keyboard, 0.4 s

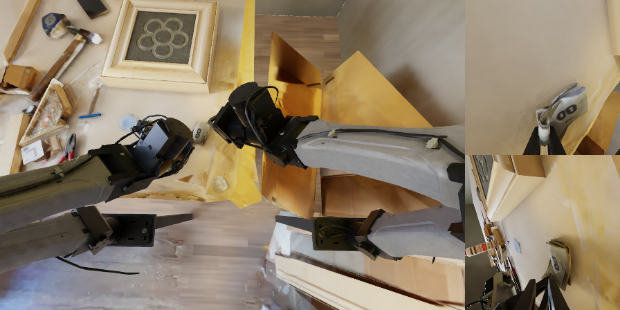R -51 485 220, -66 63 41, 54 78 -32, 15. L -127 533 178, 21 83 52, 52 -54 66, 9. Camera 564, -1 97 26, 100 1 0

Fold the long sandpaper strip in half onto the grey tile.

R> d85 r48 s13 k2 l2 x1 L> a19 r48 w20 q3 x9
